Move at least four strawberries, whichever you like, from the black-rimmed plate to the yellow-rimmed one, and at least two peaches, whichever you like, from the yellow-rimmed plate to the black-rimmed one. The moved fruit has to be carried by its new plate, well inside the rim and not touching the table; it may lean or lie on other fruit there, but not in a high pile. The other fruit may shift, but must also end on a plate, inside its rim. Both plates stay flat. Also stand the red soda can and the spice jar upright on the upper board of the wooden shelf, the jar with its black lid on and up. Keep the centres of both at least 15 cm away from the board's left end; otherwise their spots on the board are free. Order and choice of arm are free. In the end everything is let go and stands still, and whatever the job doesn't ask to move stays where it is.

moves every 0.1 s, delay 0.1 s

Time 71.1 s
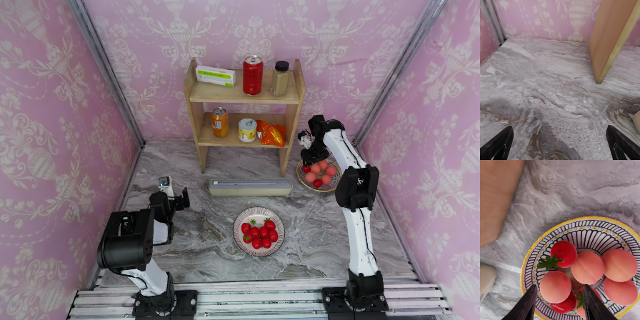C550 R580702414498599516591495541047 L439702381495537593600497506094

R506490482496511501500
R506486485499509501500
R506484487500508501500
R505484488501508501500
R504484491502507501500
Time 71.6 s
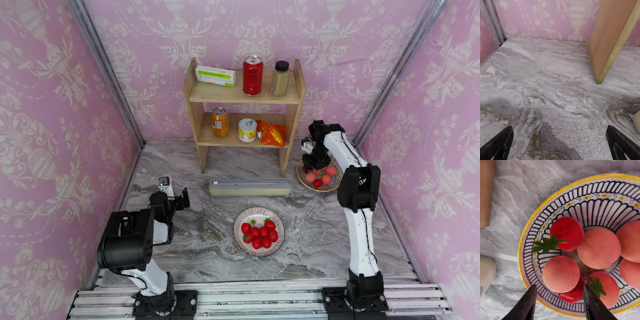C550 R582705408499600507595499531047 L439702381495537593600497506094

R503486492502506501500
R502485496503504501500
R501485499503503501500
R501485500503503501500
R501485500504502501500
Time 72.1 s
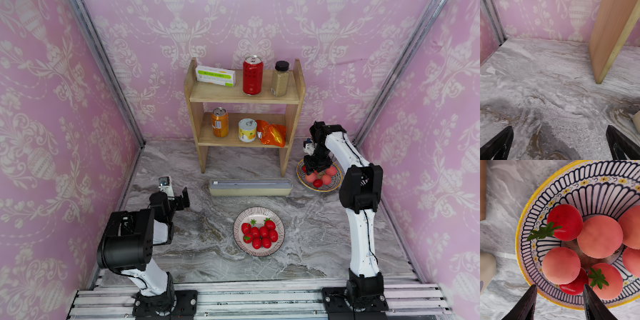C550 R582705405499600505596499527047 L439702381495537593600497506094

R501485501504502501500
R500486501503501501500
R500490501
R500497500
hold
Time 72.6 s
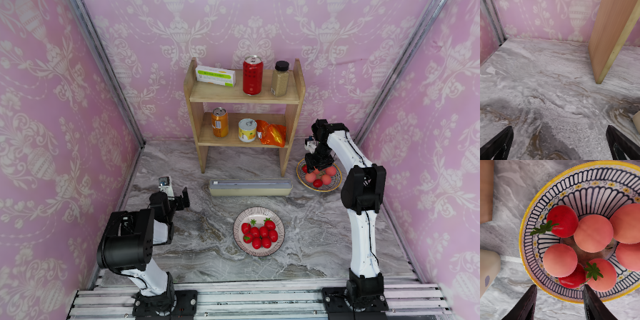C550 R583701406499600508597499525047 L439702381495537593600497506094

hold
R501508501501500500511
R501518501500500500511
R501525501500500500506
R501527502
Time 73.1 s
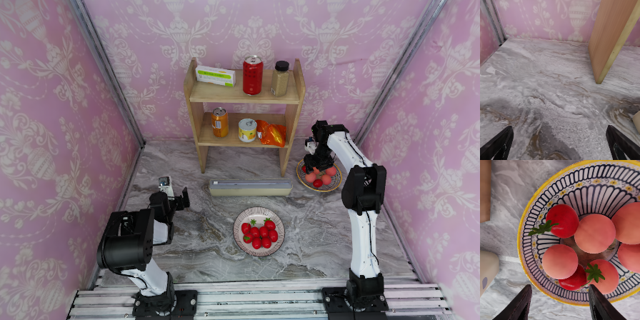C550 R583704405499600507597500525058 L439702381495537593600497506094

R501524503
R500519504
R500516504
R500516503
R500517501
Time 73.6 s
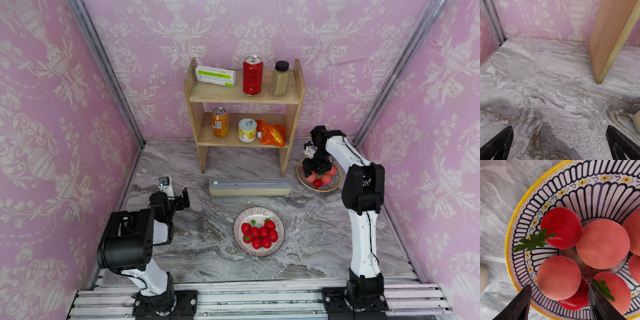C550 R583710406498600509597499525058 L439702381495537593600497506094

R500518500
R500519499
R500519498
R500516498
R500515498
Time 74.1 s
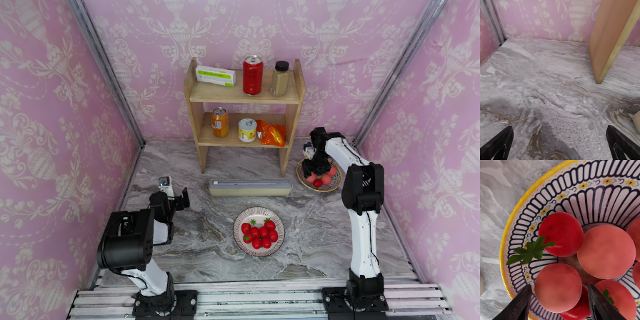C550 R583712407498599510597499525058 L439702381495537593600497506094

R500514497
R500514497
R500514496497500499500
R500513496497500499500
R500513496497500499500
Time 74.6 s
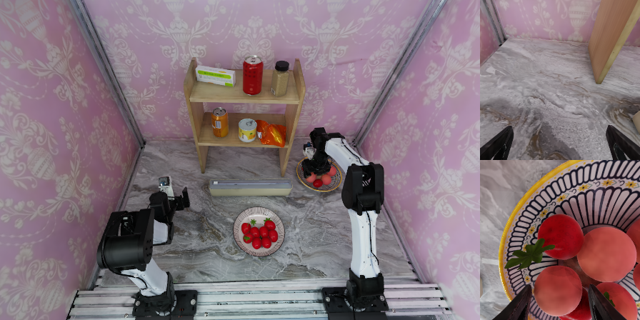C550 R583713407498599510597499525058 L439702381495537593600497506094

R500511497
R500509498
R500508498
R500506499
R500503499
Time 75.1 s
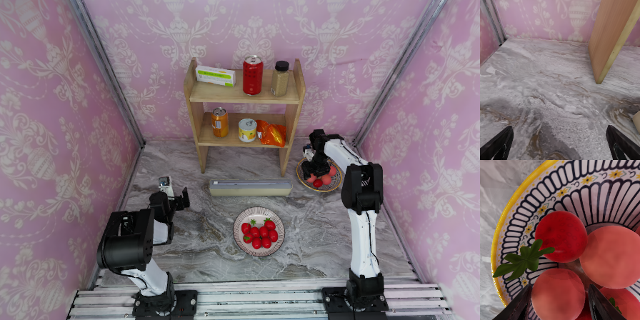C550 R583715406498600509597499524058 L439702381495537593600497506094

hold
hold
hold
R500499500500500500495
R500499500500500500495
R500499500500500500492
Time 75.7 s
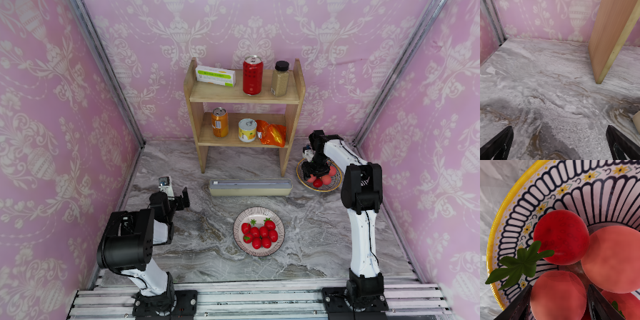C550 R583716406499600508597500524055 L439702381495537593600497506094

R500499500500500500492
R500499500500500500492
R500499500500500500492
R500499501500500500492
R500499501500500500492
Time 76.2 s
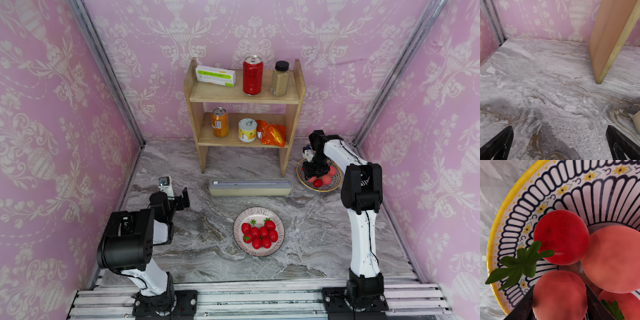C550 R583716406499600508597500524045 L439702381495537593600497506094

R500499501501500500492
R500499502501500500495
R500499501501500500506
hold
hold
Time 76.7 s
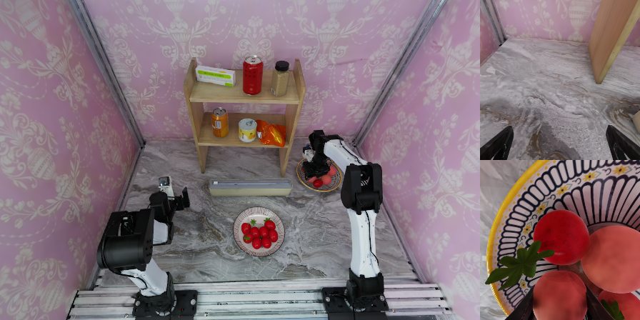C550 R583716406499600508597500524044 L439702381495537593600497506094

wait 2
R498484498501499501500
R497468495
R489449485503498503500
R483432476505498504500
R476439467506497505500
R470459460505497505500
R469483457502498505500
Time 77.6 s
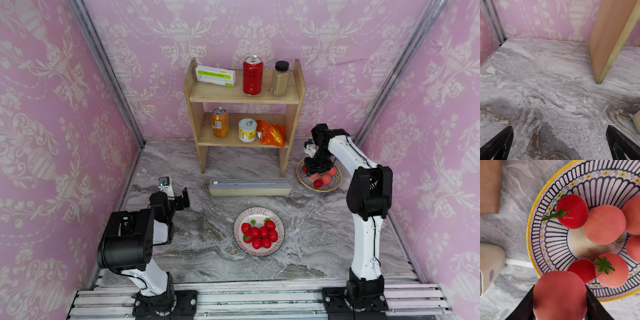C550 R579700399497599512597500526044 L439702381495537593600497506094

R477495472501499504500
R476497479503499504500
R474495480506499505500
R471495473506499505500
R473490480506499505500
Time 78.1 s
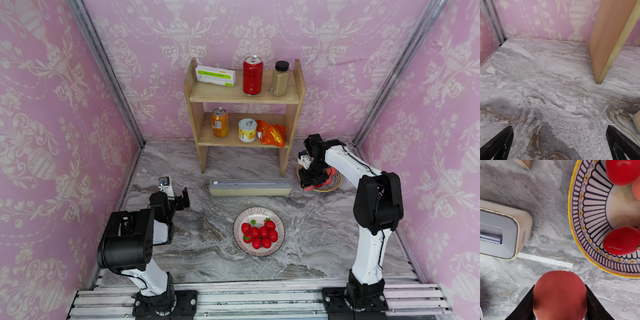C550 R571702384495600509596502529044 L439702381495537593600497506094

R471489485506499504500
R469491484505499503500
R465493476503498503500
R472492480503498502500
R472489483503499502500
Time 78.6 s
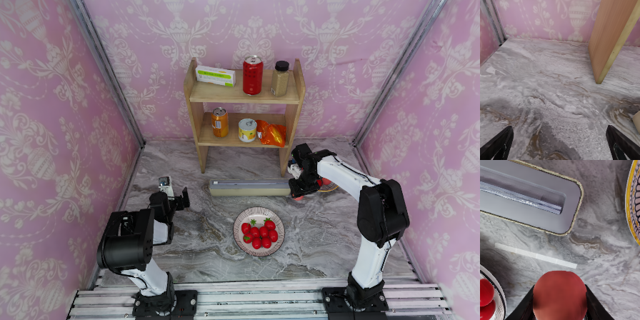C550 R558702373492599510594504533044 L439702381495537593600497506094

R470488483502499501500
R465488480501498501500
R471489482
R472486484501498499500
R471483486500498498500
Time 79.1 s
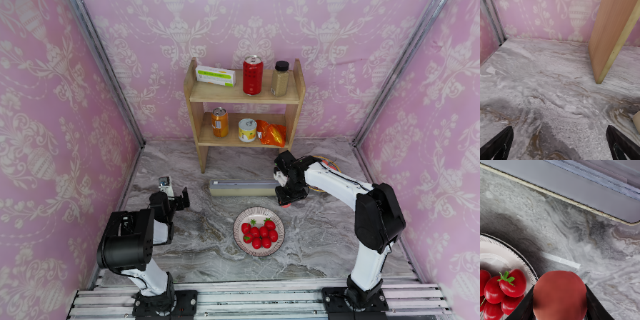C550 R545702365491599509592505538044 L439702381495537593600497506094

R466481486500497498500
R471486489499497498500
R473498486496497495500
R473505484494496493500
R468506484494495493500
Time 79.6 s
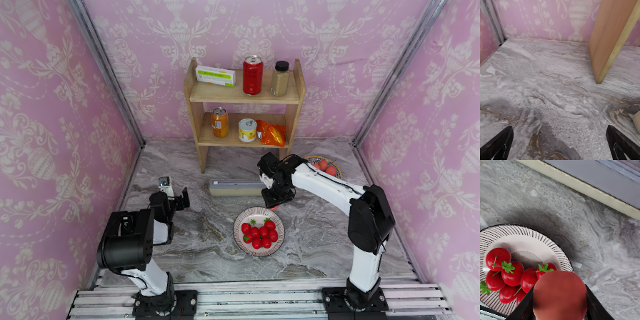C550 R531697360491599507590505544044 L439702381495537593600497506094

R476503486496496495500
R485513489496496495500
R493521491496497495500
R494526495496496495500
R493525496497496496500
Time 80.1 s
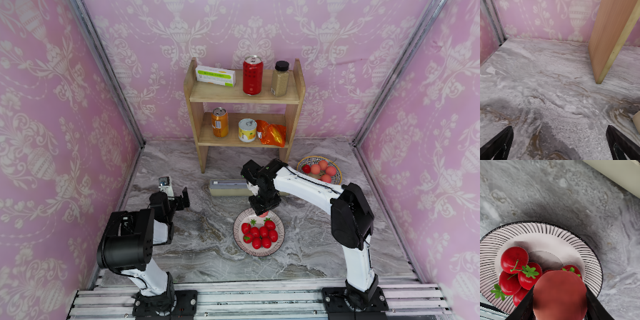C550 R522703355497600501587502549044 L439702381495537593600497506094

R492519496498496497500
R495516497500497498500
R497514499
R499514500
R500513500
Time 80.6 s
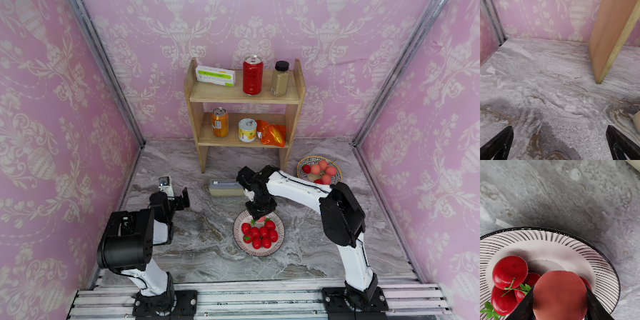C550 R520710354499600499586502551044 L439702381495537593600497506094

R501514499
R501514499
R501514499499498498500
R500511500
R501508499
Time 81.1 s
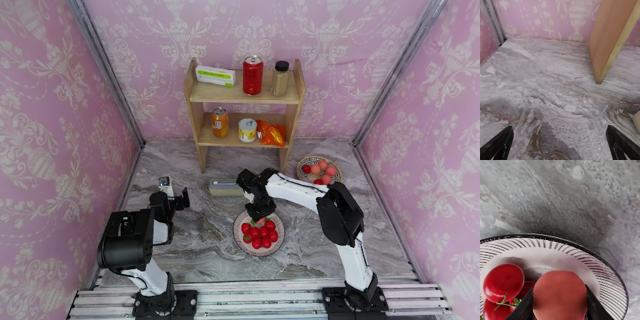C550 R520713354499600499586501551044 L439702381495537593600497506094

R501505499
R501503499
R501503499
R501503499
R501503499
R501502499
hold
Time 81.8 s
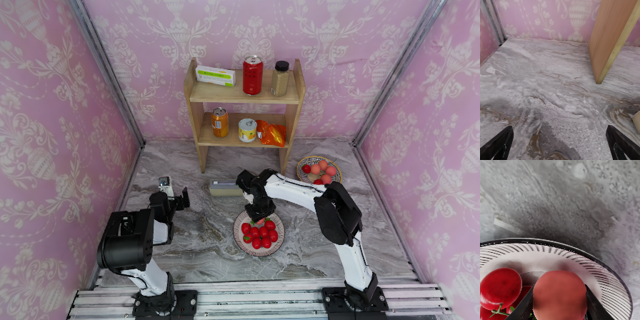C550 R520715354500600498585501552044 L439702381495537593600497506094

hold
hold
hold
hold
R501500499500500500515
R501500499500500500515
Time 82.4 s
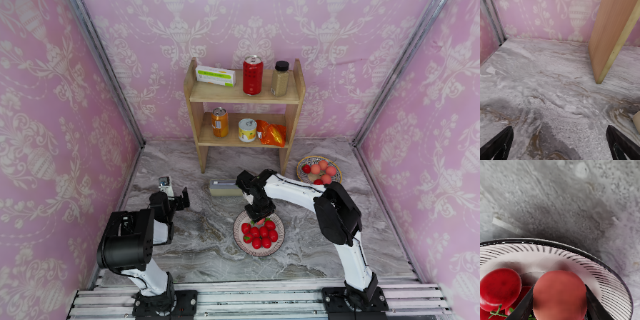C550 R520715354500600498585501553046 L439702381495537593600497506094

R501500499500500500510
hold
hold
hold
R500489500500498501500
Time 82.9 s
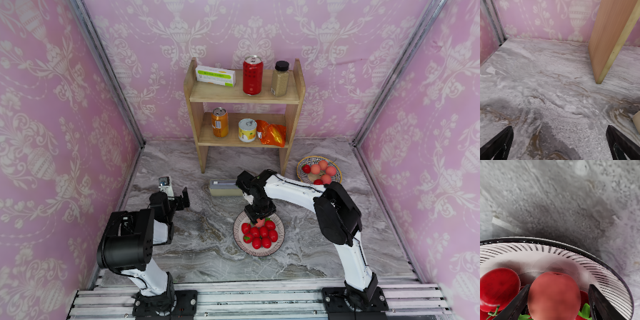C550 R521715354501600498585500553058 L439702381495537593600497506094

R499478501501496501500
R496461498501493501500
R490445498501490502500
R482452492502489502500
R481467485501490501500
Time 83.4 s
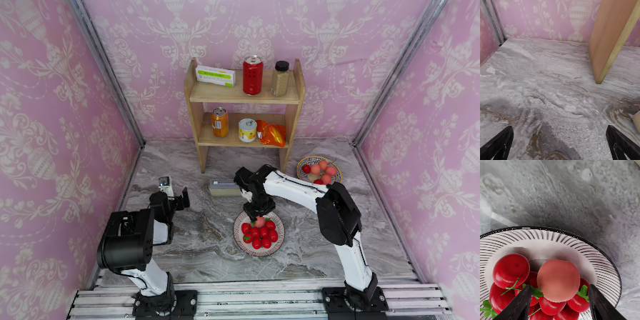C550 R518707354501600498581501558058 L439702381495537593600497506094

R484484480499492500500
R486489484499494500500
R489491493500496501500
R489494496
R490498496500498501500
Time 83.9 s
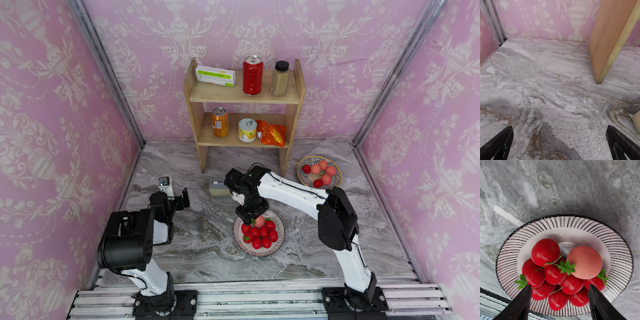C550 R512702347501600498574500567058 L439702381495537593600497506094

R490500496
R490500496
R489500497500499501500
R489499498
R490499499
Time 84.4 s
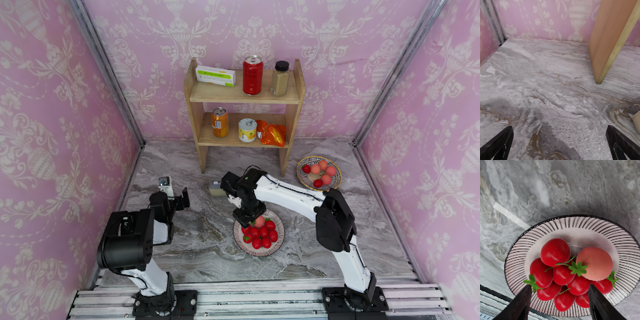C550 R509702345501600498572500569058 L439702381495537593600497506094

R493499500
R496498501
R497498502
R497498502
R497498502
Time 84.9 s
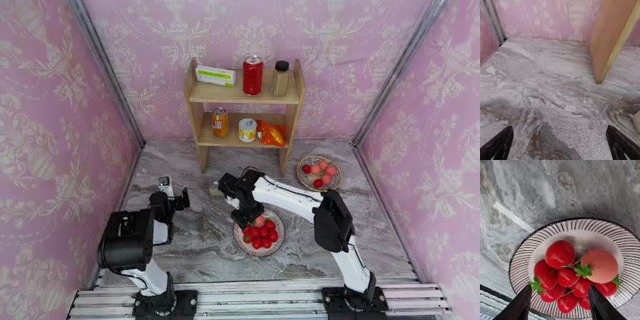C550 R508703344501600498571500570058 L439702381495537593600497506094

R497498502
R498499501
hold
hold
hold
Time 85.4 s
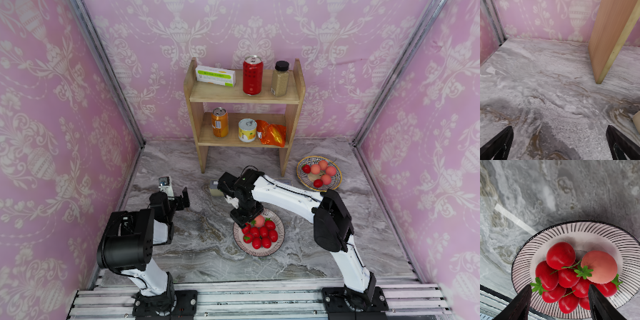C550 R507702345500600499572500569058 L439702381495537593600497506094

R499502500500503500495
R499505500500506500495
R499510501500512500492
R498514502500516500494
R498521502500515500500
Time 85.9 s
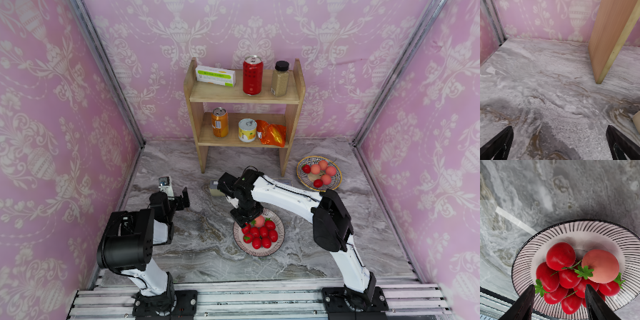C550 R507703345501600499577500564050 L439702381495537593600497506094

R500525501500512500500
R500525501500508500500
R499519502500505501500
R497515502501503502500
R498513501
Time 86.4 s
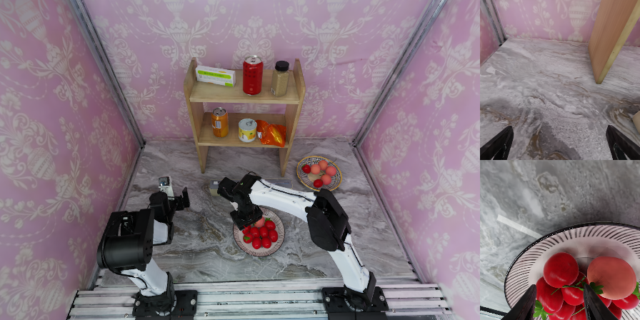C550 R507710345502600498584500554048 L439702381495537593600497506094

R499514500
R499513501
R499514501
R499514500
R500512499
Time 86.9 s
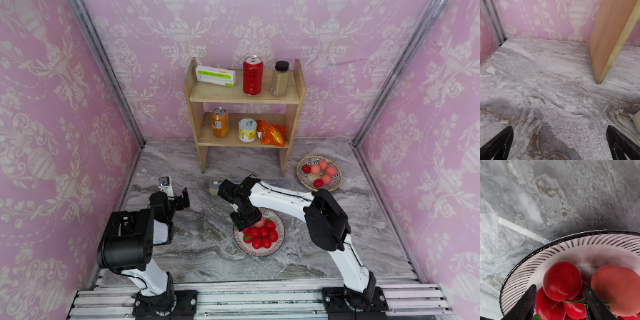C550 R507713345501600499585500553048 L439702381495537593600497506094

R500508499
R500506499
R501505499
R501505499
R501505499
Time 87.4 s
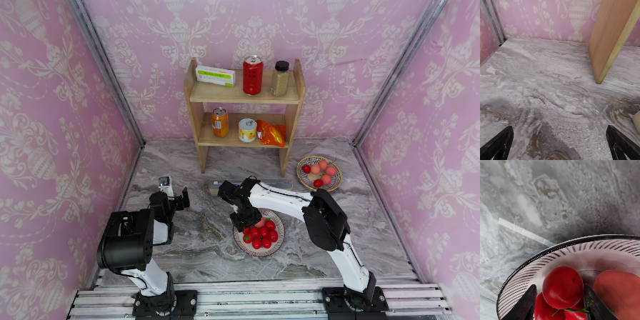C550 R507715346500600499585500553048 L439702381495537593600497506094

R501504499
hold
hold
hold
hold
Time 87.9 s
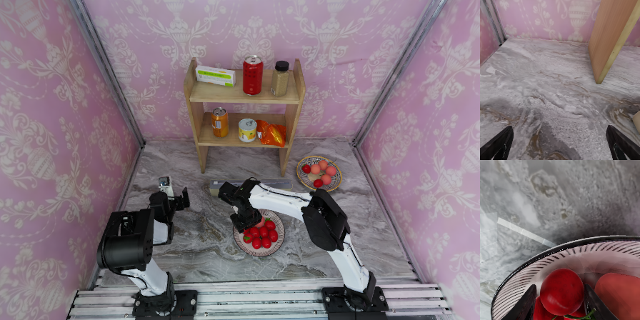C550 R507716345500600499585500553048 L439702381495537593600497506094

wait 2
R500499500500500500495
R500499500500500500495
R500499500500500500492
R500499500500500500492
R500499500500500500492
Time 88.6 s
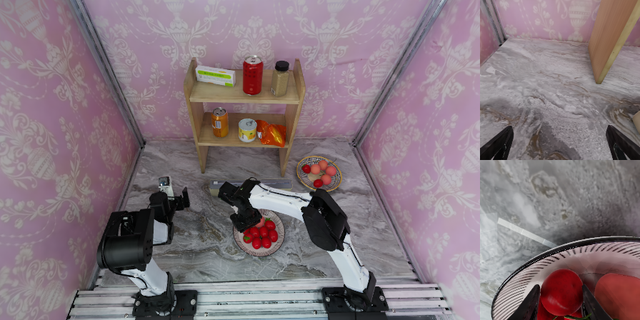C550 R507716345500600499585500553039 L439702381495537593600497506094

R500499500500500500492
R500499500500500500492
R500499500500500500492
R500499500500500500492
R500499500500500500495
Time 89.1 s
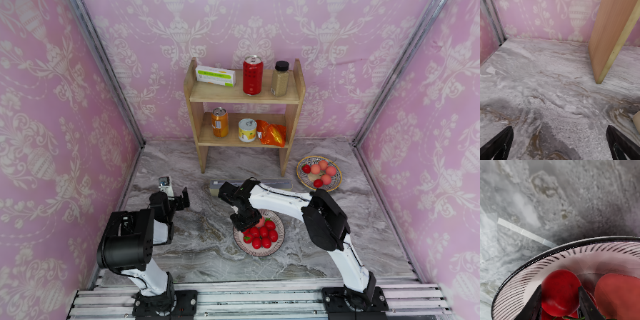C550 R507716345500600499585500553033 L439702381495537593600497506094

R500499500500500500495
R500499500500500500506
hold
hold
hold
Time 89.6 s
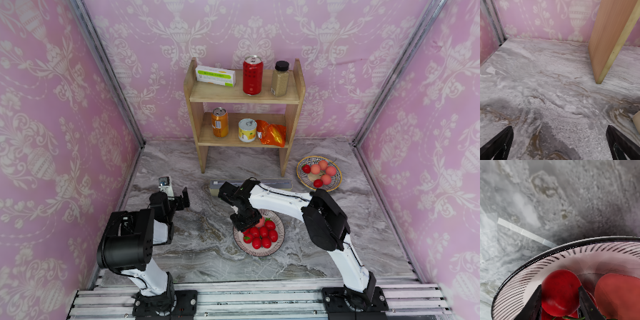C550 R507716345500600499585500553034 L439702381495537593600497506094

R502485501500503501500
R503470503501506501500
R511451508502512503500
R519435513504516506500
R532442517505518506500
R539455519505517506500
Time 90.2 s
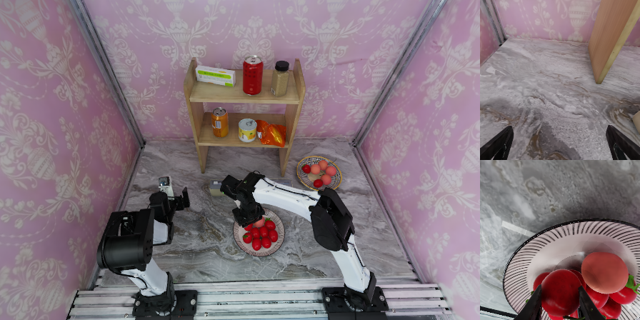C550 R510706347499600499590502545034 L439702381495537593600497506094

R542472517504516505500
R531489510501511502500
R528495512502509502500
R528496516503508504500
R536496519504509504500
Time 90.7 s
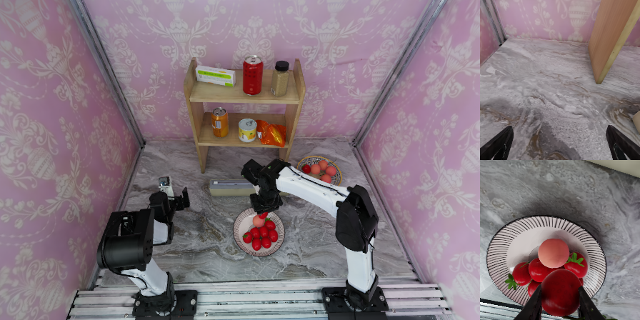C550 R524698353496600502596503528034 L439702381495537593600497506094

R527492519505507505500
R524491522506505505500
R525493523506504505500
R531495525505505504500
R525494521505504503500
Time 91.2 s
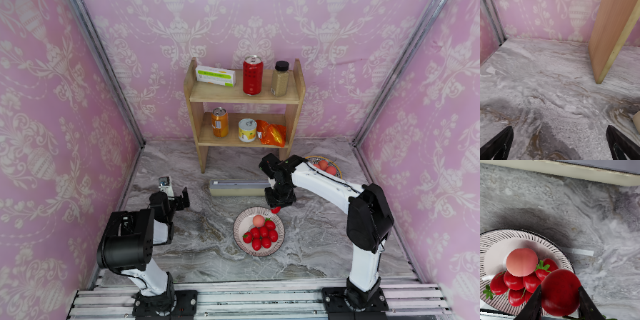C550 R537698360494600503598505517034 L439702381495537593600497506094

R524493523505503503500
R525493524505503503500
R531493528505504503500
R525493524505503502500
R523492525505502502500
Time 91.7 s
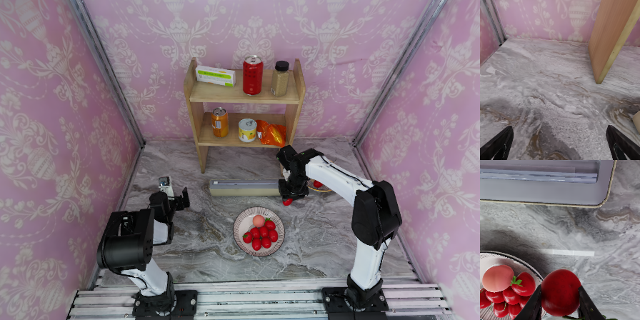C550 R550698368494600504600506507034 L439702381495537593600497506094

R522492529505501501500
R527492535505503501500
R523496529504502501500
R524500526502502500500
R523499527501501499500
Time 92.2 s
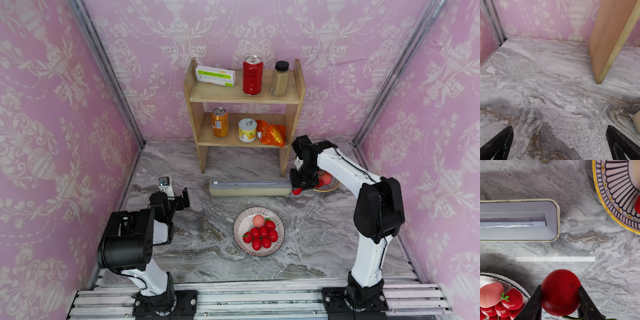C550 R560696379492599509600508501034 L439702381495537593600497506094

R527497534502502499500
R523498527
R524498525501502499500
R524498526500501499500
R527498533500502499500
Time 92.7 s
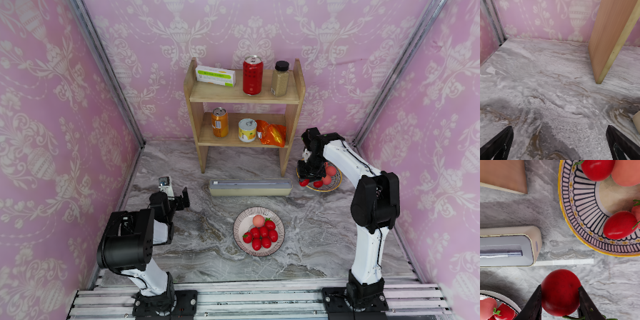C550 R569695389493599510600507497034 L439702381495537593600497506094

R524500525
R523508521499502498500
R522514521499502498500
R525519529500503497500
R524527526500503497500
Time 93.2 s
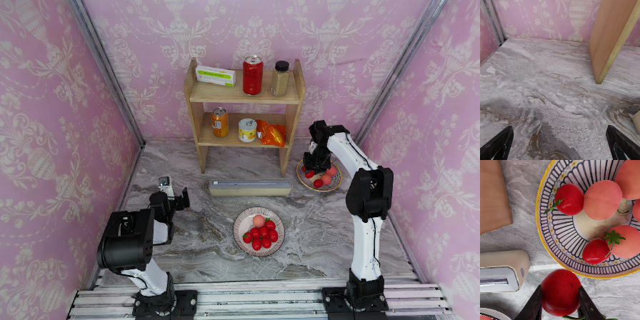C550 R577697400494599510599507492034 L439702381495537593600497506094

R520530519500503497500
R514528514501502497500
R510524514502502497500
R510522512502502497500
R509522510502502497500
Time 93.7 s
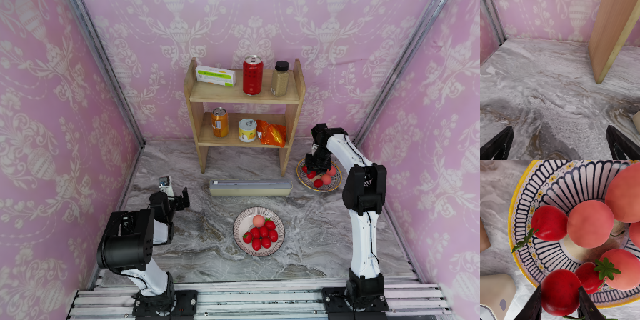C550 R582706405496600509599505488034 L439702381495537593600497506094

R509520508502501498500
R508518507502501498500
R507517507
R507517506
R507517506
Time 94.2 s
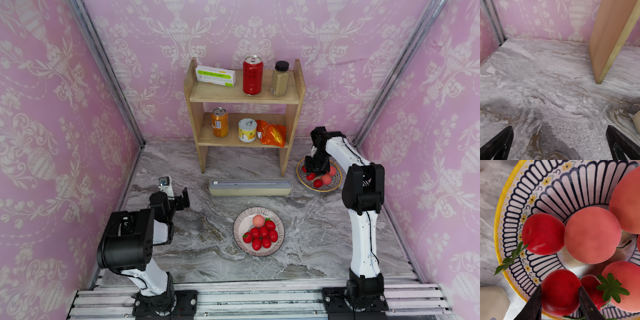C550 R582711407496599509599505488034 L439702381495537593600497506094

R507517505
R507513505
R506511504
R506508505
R507508504
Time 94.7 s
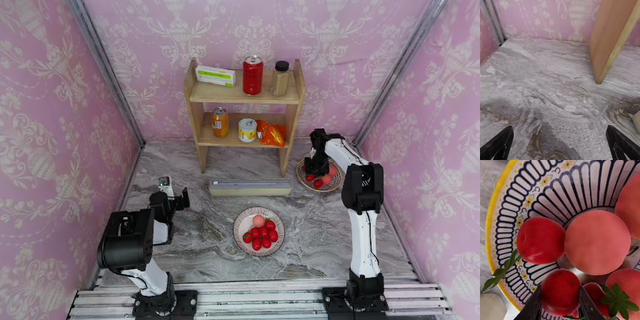C550 R582714407496599510599505488034 L439702381495537593600497506094

R507508503
R507508503
R506507503
R504505502
R502502501
